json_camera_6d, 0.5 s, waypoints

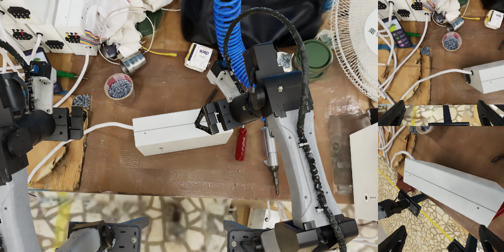R 59 -17 719, -54 20 82, 78 -26 58, 93. L -273 -25 657, 4 -24 97, 100 4 -3, 93. Camera 953, 0 -24 -97
{"right": {"position": [0.059, -0.017, 0.719], "rotation": [-0.322, -0.947, 0.013, 0.777, -0.256, 0.575], "gripper": 0.093}, "left": {"position": [-0.273, -0.025, 0.657], "rotation": [0.037, -0.970, -0.242, 0.999, 0.045, -0.028], "gripper": 0.093}}

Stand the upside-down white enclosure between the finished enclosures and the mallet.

{"right": {"position": [0.016, -0.007, 0.747], "rotation": [0.520, -0.830, 0.203, 0.837, 0.542, 0.070], "gripper": 0.093}, "left": {"position": [-0.273, -0.025, 0.657], "rotation": [0.040, -0.969, -0.242, 0.998, 0.048, -0.027], "gripper": 0.093}}
